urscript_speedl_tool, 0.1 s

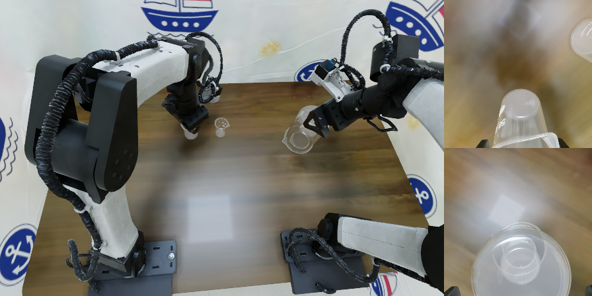R 276 463 324, -24 90 37, 82 -2 57, 93. L -67 547 339, 0 100 1, 70 0 -71, 49. Camera 607, 4 90 44, 100 -5 0

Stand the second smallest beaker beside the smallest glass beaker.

speedl(in_tool([-0.008, 0.001, 0.017, -0.08, 0.05, -0.04]), a=5) # right
rq_move(1) # right
speedl(in_tool([0.000, 0.000, 0.000, 0.00, 0.00, 0.00]), a=5) # left
rq_move(70) # left
